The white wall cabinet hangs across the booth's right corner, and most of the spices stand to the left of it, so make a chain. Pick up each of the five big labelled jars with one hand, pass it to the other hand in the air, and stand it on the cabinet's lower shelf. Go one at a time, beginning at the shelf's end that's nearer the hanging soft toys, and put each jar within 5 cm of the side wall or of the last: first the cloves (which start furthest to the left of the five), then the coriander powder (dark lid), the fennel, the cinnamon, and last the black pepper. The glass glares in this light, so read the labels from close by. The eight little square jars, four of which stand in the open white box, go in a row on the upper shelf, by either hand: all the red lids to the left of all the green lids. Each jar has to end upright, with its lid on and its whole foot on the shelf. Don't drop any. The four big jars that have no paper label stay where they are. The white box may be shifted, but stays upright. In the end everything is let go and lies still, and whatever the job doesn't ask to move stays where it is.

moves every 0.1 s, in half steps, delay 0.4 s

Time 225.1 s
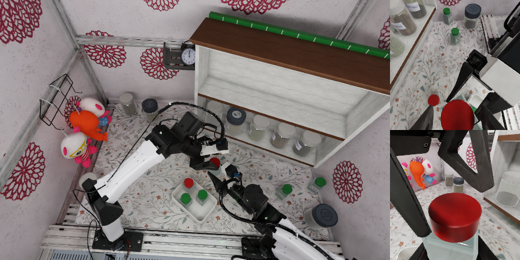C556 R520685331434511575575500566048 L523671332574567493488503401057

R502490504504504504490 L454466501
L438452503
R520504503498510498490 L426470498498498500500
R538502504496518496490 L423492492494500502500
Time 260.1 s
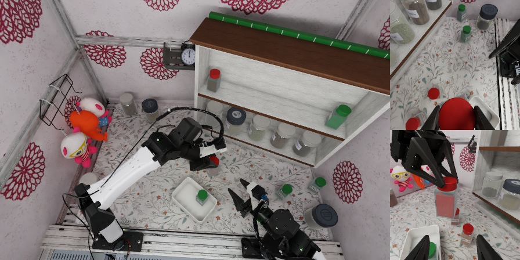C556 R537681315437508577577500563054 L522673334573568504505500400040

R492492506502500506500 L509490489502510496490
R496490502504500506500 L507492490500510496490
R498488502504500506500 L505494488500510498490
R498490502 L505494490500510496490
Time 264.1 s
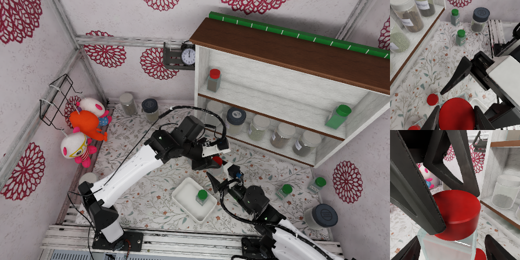C556 R521684332436506577577501564073 L524671332575566500499501400040

hold
R500500502500500498460
R500500502500500498460
R500500500500500500473
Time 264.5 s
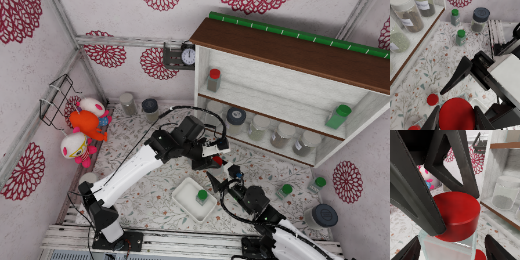C556 R521683332436506577577501564073 L524671332575566500499501400040

R500500500500500500480
R500500500500500500480
R500500500500500500480
hold
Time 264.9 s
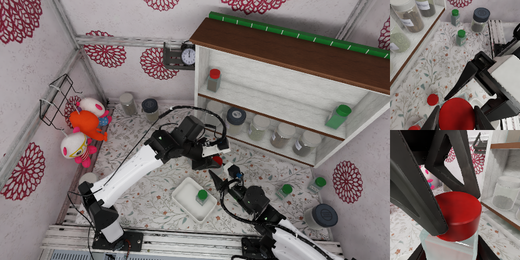C556 R521683332436506577577501564049 L524671332575566500499501400040

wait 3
L498502498498500502518
L498502498498500502518
R500500500500500500482 L498502498498500502513
R500498500500500500482 L500508500
R502494500500500500482 L500510500
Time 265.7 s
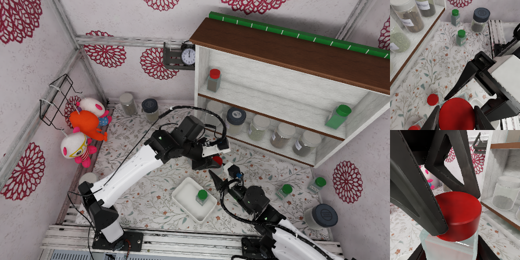C556 R521683332436506577577501564047 L524671332575566500499501400044

R502492500 L502510500
R500492500 L486492507500498500500
R500488498 L469476512502496498500
R500488498 L450458509
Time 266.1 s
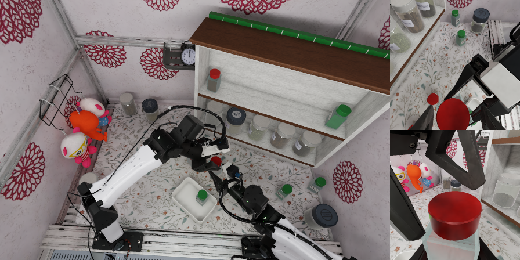C556 R521685333436508577577501564047 L523670332575566500499501400057

R500488500 L436442506
R518488503502510502490 L432454494500500500500
R536488506500518500490 L431478484496500504500
R557474513500532500490 L425518478494496506500
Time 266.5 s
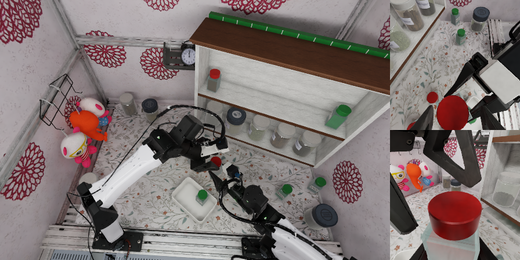C556 R521685332436508577577501564047 L519667333575566501501501400057

R571464522500542500490 L421540480494492506500
R559472525498538500490 L439544485496492506500
R546470533496538498490 L455546488500490502500
R536468542494538496490 L463556488504488500500
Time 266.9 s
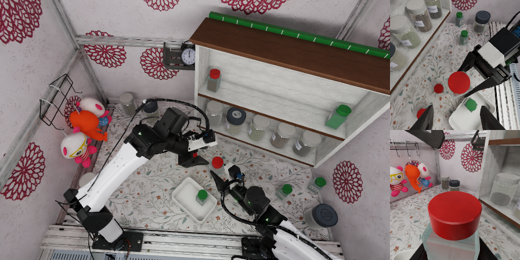C556 R524684332440507579580500560047 L510661332575566504503502400057

R530462542494536498490 L465562492502486502500
R521454549496536498490 L476556495504484500500
R515450553496538500490 L490554497506482496500
R513438559498540502490 L493566490504482498500
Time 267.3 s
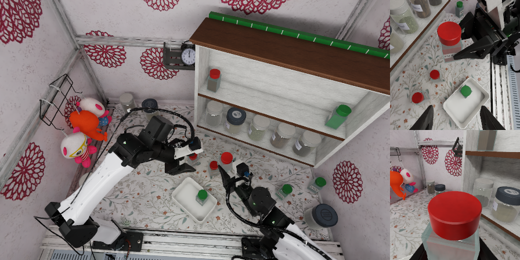C556 R531675336456506589590499544047 L498670325573569505507499400057

R510454543498530502490 L500550496502486498500
R511460545498530502490 L504544502504484496500
R511450547498532502490 L504552506504482496500
R503440562498536504490 L500568498502480498500
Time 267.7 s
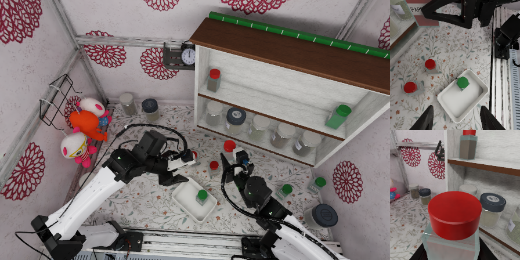C556 R532668344469508595595498531047 L494679321572569509512500401057

R507456548498530504490 L500550502502482498500
R513462547498532502490 L504546508504480498500
R517464553498536502490 L506552508506478496500
R516454567498540502490 L506568500504478498500
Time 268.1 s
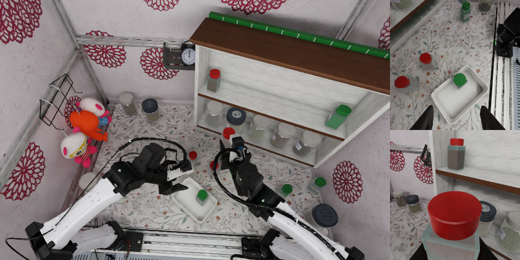C556 R531659352482508598598498518047 L494687318572569512517500401057

R515468553498532502490 L504554504502480498500
R519472555496534500490 L511548511504480496500
R517474555496536500490 L515548513504480494500
R511470561496536500490 L513558509504480496500
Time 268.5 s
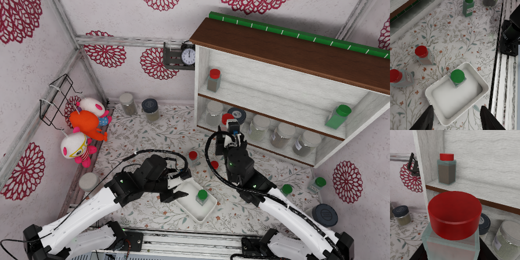C556 R529651361495507600600498505047 L493696314571569516522500402057

R511480553496534500490 L511550509504482496500
R516494543496528500490 L515534517504482496500
R518502537496522500490 L517522521506484494500
R520506533496518500490 L519520521504488494500
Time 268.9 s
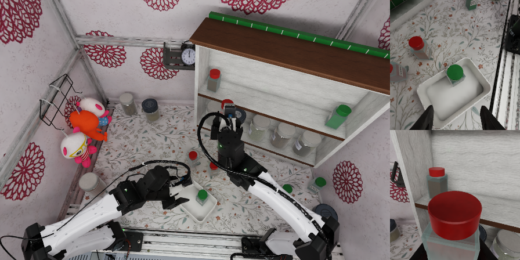C556 R529644370509506599600499491047 L495705312570569519527500404057

R516506529498514500490 L515526519502490498500
R511506525498512500490 L511528515500490500500
R509506524498510500490 L511526513500490500500
R507504526498510500490 L509526512500492500500
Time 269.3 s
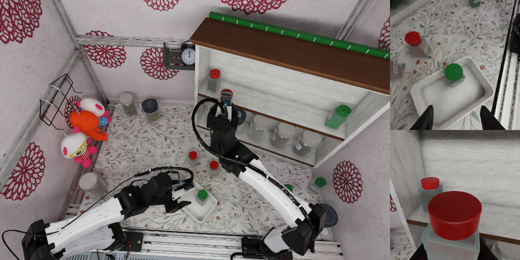C556 R529641376518507598598499482047 L497707312571567523530500405057

R509506524498510500490 L507528514500492500500
R509508522498510500490 L505528514500492502500
R509512516496508500490 L503524512500492502500
R509512512496508500490 L503522510500492502500
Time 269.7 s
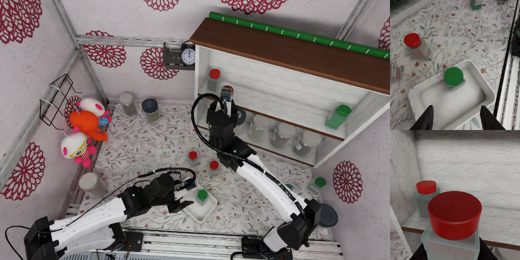C556 R529640380521506598598500479047 L499709313571566524532500405057

R508512508496506500490 L501520510500494502500
R508512508498506500490 L499520510500494502500
R508512508498506500490 L499522510500494502500
R508512508498506500490 L499522510500494502500
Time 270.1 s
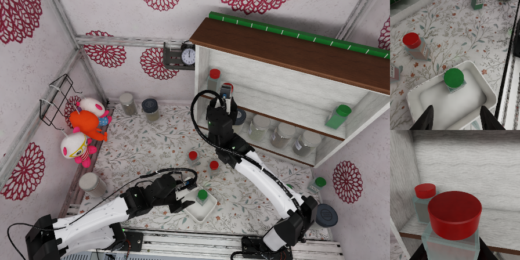C556 R529640381521506597598499479047 L499710313571566524532500405057

R506512508498506500490 L498518508500494502500
R504510506 L498508506
R502504502 L500500504
hold
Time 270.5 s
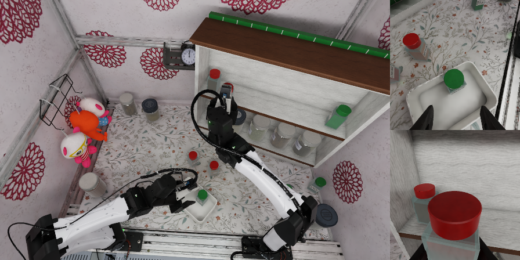C556 R530640382522507597597500478047 L500712314571566525533500406057

R502496498
R502496498
hold
hold
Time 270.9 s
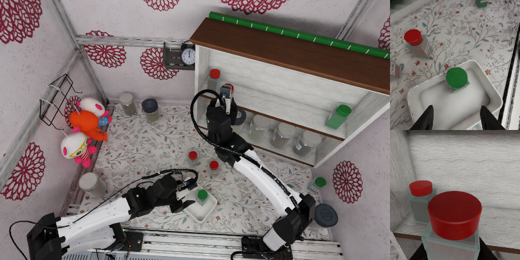C556 R530642382524508597597499476047 L500712315570566527535500406057

R500496498
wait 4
R501498520502498502490 L508508504
R502498540504494504490 L518518507
R508508568504494504490 L533528512
R507524584504494502490 L543532516
R501532586502492500490 L545528519
R496528574502490500490 L554510527506500492500
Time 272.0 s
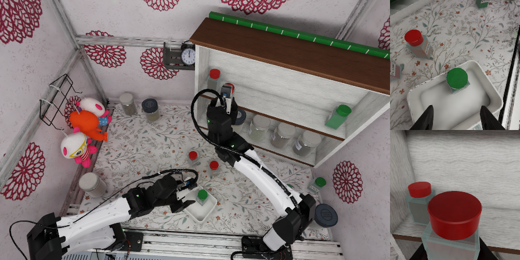C556 R532640384525507597597500475047 L500713315570567526535500406057

R491514559504490500490 L558492531507500488500
R490502545506490502490 L558480531509498485500
R490496531506492502490 L552466527509498483500
R489500521504492500490 L539472520509498485500
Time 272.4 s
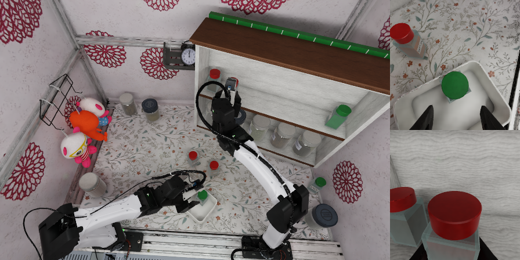C556 R536646396527508596596501473047 L505721316568569524534499406057

R489504515502494498490 L525484517506498492500
R491508515 L517496511
R491510515 L513502509
R493510514 L510504507502500498500
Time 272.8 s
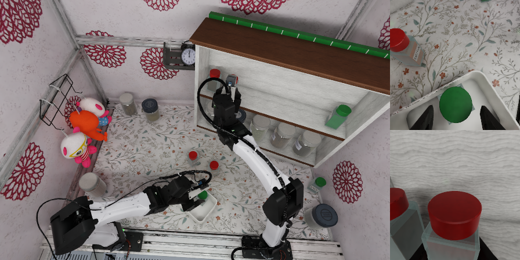C556 R537647401526508596597502474047 L511722318570567526534500406057

R491512515500496498490 L508510506
R491514515 L504516504498500502500
R491516513 L502514502
R491512513 L502510502
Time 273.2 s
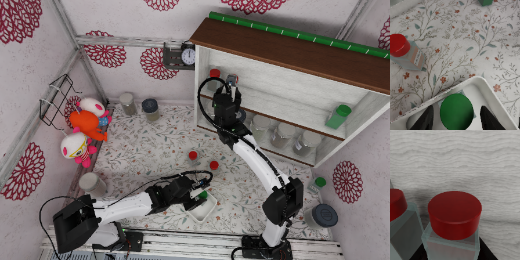C556 R537647402525507596597502474047 L512723319570566526535501406057

R491510511 L502504502
R491510511 L502504502
R491510511 L502504502
R491510511 L502504502
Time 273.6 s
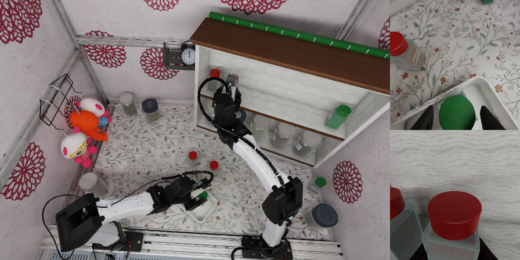C556 R537648402526508596597501474047 L512725319570567526535500406057

R490510509 L502504502
R492508506
R494508504
R498508502
R498508500
